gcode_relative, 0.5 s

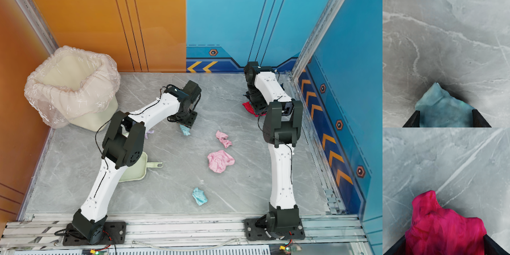R 507 -344 32, 8 -36 -93, -97 -23 1, 70. L 438 -4 25, 25 -10 -96, -43 -90 -2, 51. Camera -110 1 851, 53 -3 -85, -3 -100 2

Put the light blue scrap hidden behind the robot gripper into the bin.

T1 G91 G1 X-1.2 Y6.2 Z6.7 A-0.2 B-0.1 C0.3 S67.2
T2 G91 G1 X1.6 Y7.6 Z16.1 A-0.2 B-0.6 C1.0 S47.1
